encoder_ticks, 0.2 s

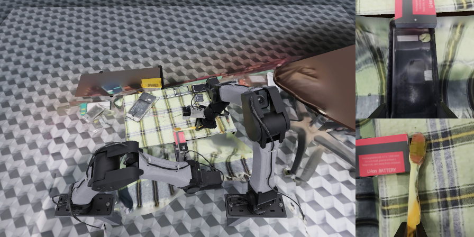R joints 18 116 76 -48 -29 -76, 321 -114 19, -14 48 -87, 99 9 -11, 11. L joints -83 126 81 -48 -38 -94, 151 -53 -5, 61 12 -78, 16 -99 -2, 53. Camera -156 -50 846, 53 2 -85, 1 -100 -2
2255,3372,2908,1502,1717,1185,11,1102,3479,2971,1498,1621,980,53

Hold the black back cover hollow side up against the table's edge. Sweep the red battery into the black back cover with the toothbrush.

2255,3371,2908,1509,1716,1191,0,1102,3471,2972,1498,1624,979,38
